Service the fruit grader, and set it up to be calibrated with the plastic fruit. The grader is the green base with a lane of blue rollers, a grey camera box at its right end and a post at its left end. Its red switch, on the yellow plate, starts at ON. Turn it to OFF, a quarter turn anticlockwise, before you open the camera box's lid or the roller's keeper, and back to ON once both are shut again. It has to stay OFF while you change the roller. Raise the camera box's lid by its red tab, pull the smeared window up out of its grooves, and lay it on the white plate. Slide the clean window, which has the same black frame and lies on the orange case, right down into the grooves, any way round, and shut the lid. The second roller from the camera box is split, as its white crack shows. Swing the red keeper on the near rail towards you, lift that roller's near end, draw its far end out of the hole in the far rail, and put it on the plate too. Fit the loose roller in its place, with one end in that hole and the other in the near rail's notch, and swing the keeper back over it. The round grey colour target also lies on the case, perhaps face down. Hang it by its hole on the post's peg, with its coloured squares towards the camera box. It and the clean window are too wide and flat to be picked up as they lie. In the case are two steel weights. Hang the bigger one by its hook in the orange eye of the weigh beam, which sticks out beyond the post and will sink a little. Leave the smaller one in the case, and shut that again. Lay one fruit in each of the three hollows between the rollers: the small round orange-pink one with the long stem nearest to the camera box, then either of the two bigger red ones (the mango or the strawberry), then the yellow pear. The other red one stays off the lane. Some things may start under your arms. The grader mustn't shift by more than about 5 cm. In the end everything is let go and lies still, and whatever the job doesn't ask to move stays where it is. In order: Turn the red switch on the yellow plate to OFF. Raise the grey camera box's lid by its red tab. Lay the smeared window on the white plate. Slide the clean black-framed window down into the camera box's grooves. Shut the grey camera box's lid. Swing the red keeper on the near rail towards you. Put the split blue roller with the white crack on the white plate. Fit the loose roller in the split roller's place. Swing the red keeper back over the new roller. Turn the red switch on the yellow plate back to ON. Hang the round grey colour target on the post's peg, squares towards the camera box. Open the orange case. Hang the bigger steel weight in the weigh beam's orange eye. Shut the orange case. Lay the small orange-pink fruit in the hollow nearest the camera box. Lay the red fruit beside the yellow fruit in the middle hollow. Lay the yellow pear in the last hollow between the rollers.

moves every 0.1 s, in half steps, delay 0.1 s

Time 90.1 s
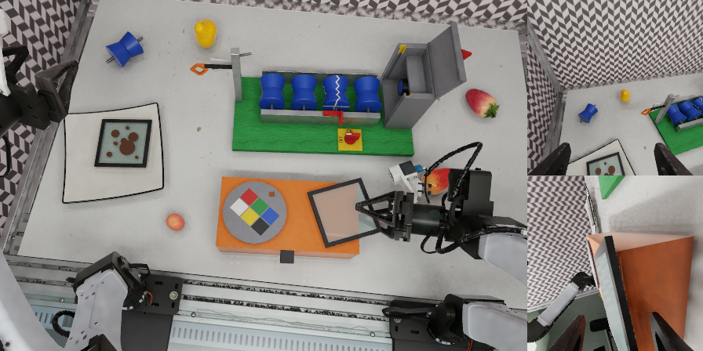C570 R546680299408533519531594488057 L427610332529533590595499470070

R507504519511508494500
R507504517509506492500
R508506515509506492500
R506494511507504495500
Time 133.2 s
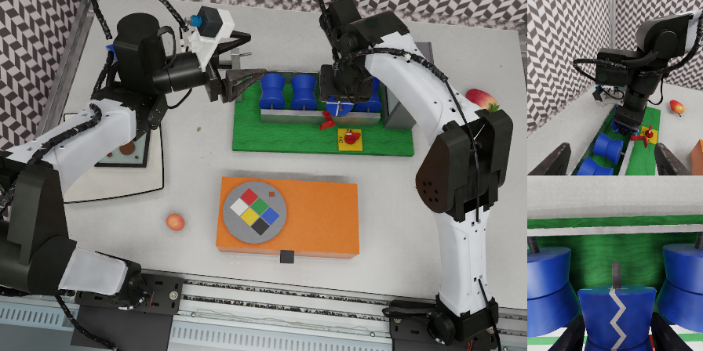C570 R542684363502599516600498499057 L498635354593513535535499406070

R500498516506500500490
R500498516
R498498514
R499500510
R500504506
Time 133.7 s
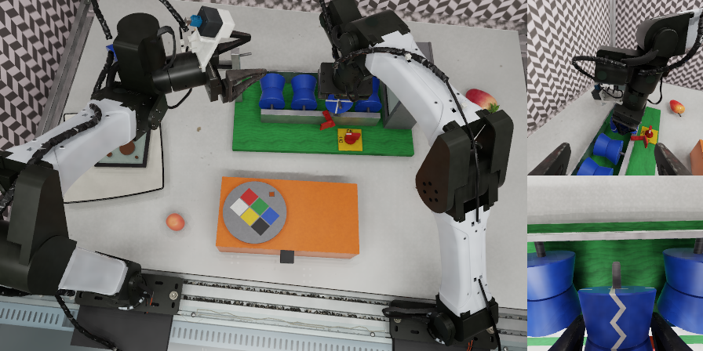C570 R541683364501598519600499499057 L498635354593513535535499406070

R502508501
R501508498
R501508498
R501510498
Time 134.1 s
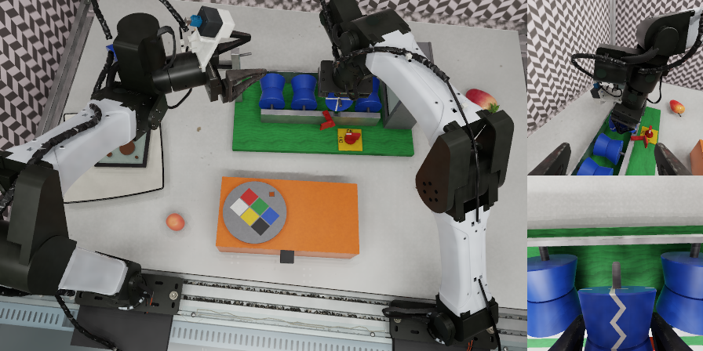C570 R541683365501598520600499499057 L498635354593513535535499406070

R501510498
R501508498
R501508498
R500508497
R500508497
R500508497
R501506498
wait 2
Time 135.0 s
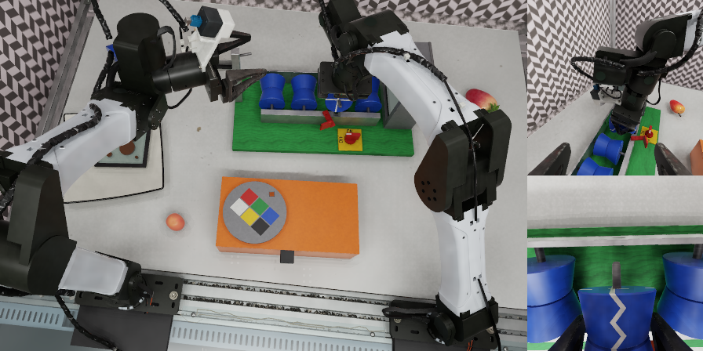C570 R541684365502598519600498499057 L498635354593513535535499406070

hold
hold
R500476497506500502490 L505510488499502502518
R500452497511500502490 L511520475499504504518
R492430493519498509490 L516530461499504504509
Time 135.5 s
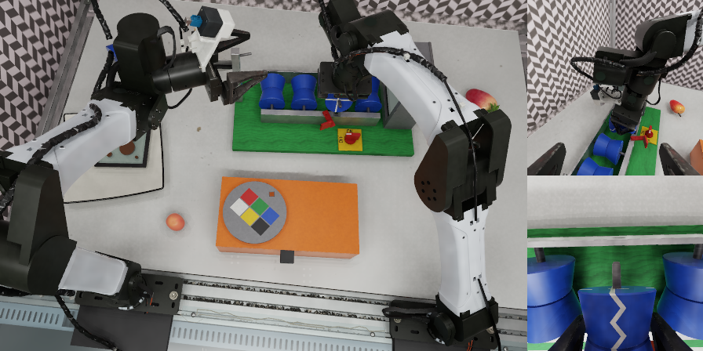C570 R541684365502598519600498499057 L498635354593513534535499406083

R485406492524498515490 L518534452500506506500
R472386486530496529490 L517534454500504506500
R455378482534492540490 L517528459503504505500
R443394471529490549490 L517528459503502505500
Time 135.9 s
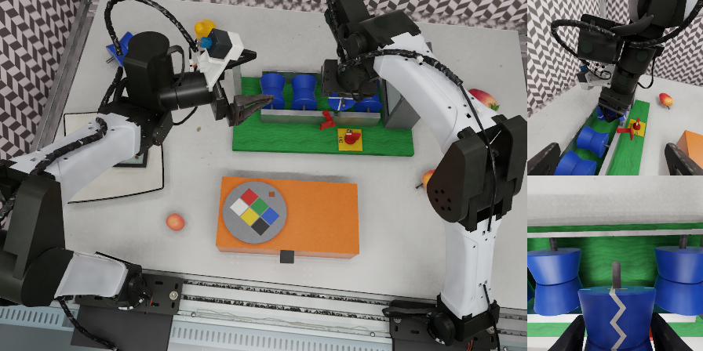C570 R541676363498597525600502500057 L501641346594516530531496405088

R434410469526486555490 L517528459505502507500
R430422471524486558490 L517528459503502505500
R429426469523484562490 L516526461505504504500
R424420471524484564490 L508518475
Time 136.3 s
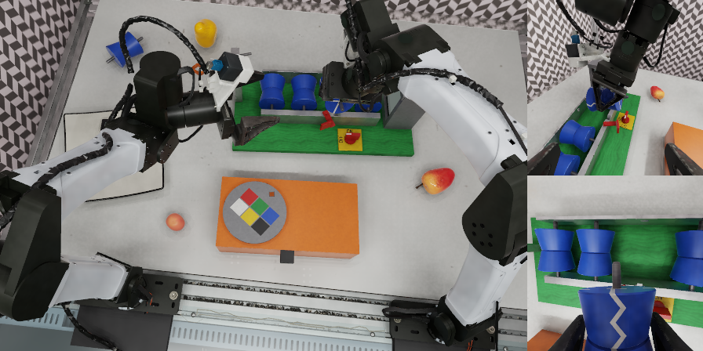C570 R536668356478592532598521505057 L505646339594519527528496404088

R422412471526484568490 L502508489
R423408473527484566490 L498498499507498501500
R423406470527484566490 L500498500507498501500
R430414468524484561490
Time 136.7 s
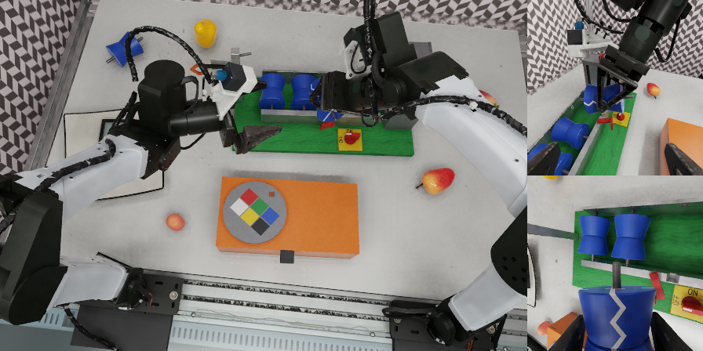C570 R529663349457583535590542511057 L505647336595520526527496404088

R438422464521484555490
R452430479518488543490
R463436491518490534490
R469440502517492526490
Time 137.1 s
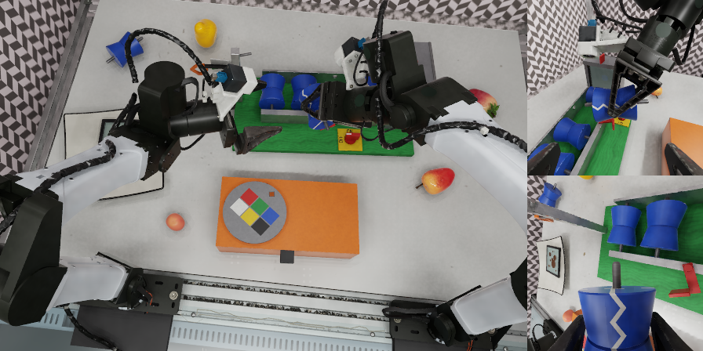C570 R524660344442574536581556515057 L505648336594520527528498404088

R473446500516492522490
R477448499515494519490
R477450499515494519490
R482454500512494516490
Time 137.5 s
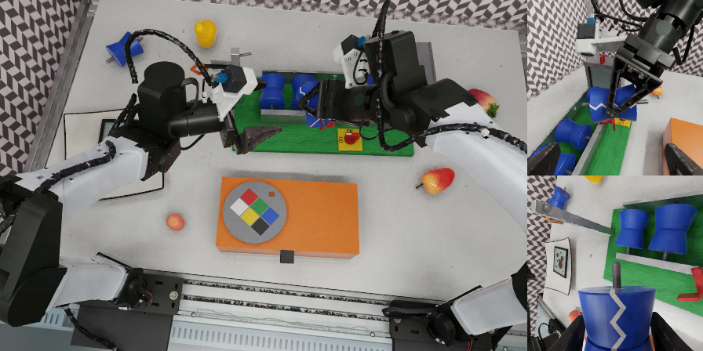C570 R522657344439570537579559517057 L505647336594520527528499404088

R485464502511496512490
R490482505506498508490
R496494505
hold
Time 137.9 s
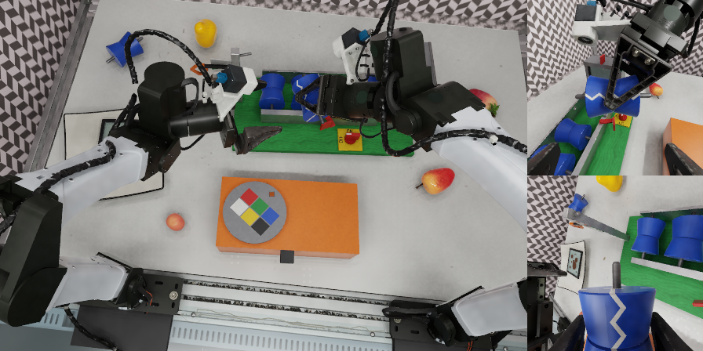C570 R520652344434564539574563522057 L505647336594520527528499404088

R502504501
R503504500
R503504500
R503504500
R503504500
R503504500
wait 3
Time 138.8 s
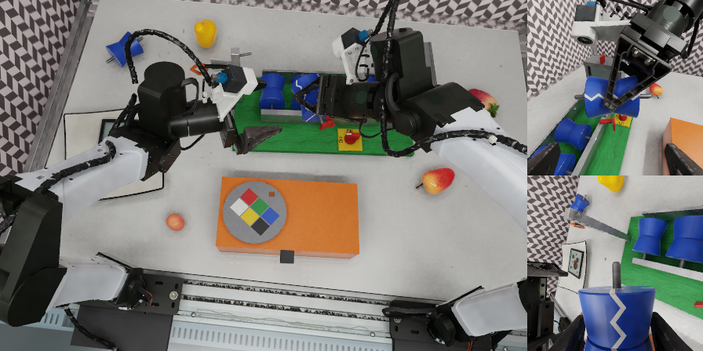C570 R520652344433564539574564522057 L505647336594520527528499404088

hold
L512496508498496499500
L525494514498494499500
L537494519498492499500
L542494528500492497500
L545496537500492497500
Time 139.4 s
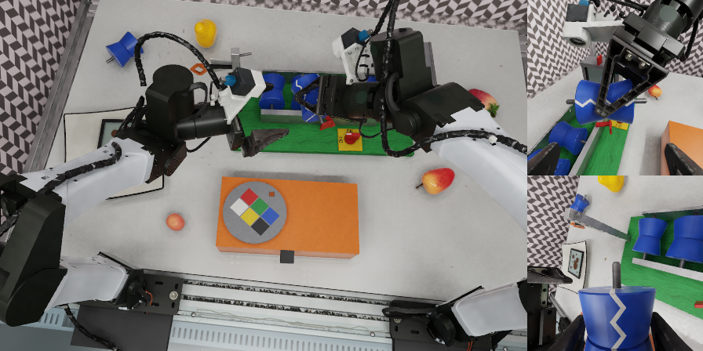C570 R520652344433564539574564522057 L509648335594520527528499404088

L545496540501492498500
L543494535501494498500
L542494534503494497500
L536494532
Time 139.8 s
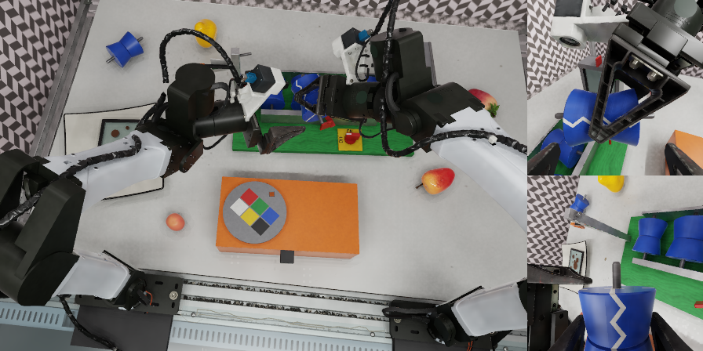C570 R520652344433564539574564522057 L516649338594521528529498404088

L533496529500496497500
L522492527
L514490523
L507490519
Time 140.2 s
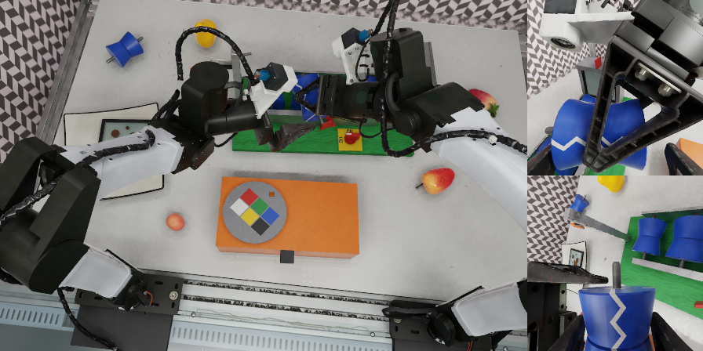C570 R520652344434564539574564522057 L520650339594521528529498404088

L505492518
L507492517
L507494517
L505494515501498498460
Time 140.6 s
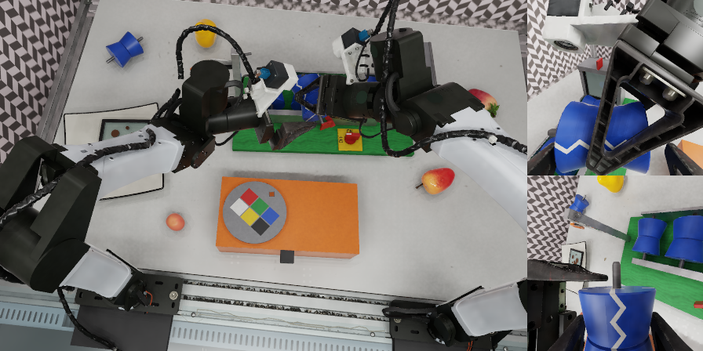C570 R520652344434564539574564522057 L520649340594521528529498404088

L503496508501500498460
L502496504501500498460
L502496501501502498460
L502496501501502498460
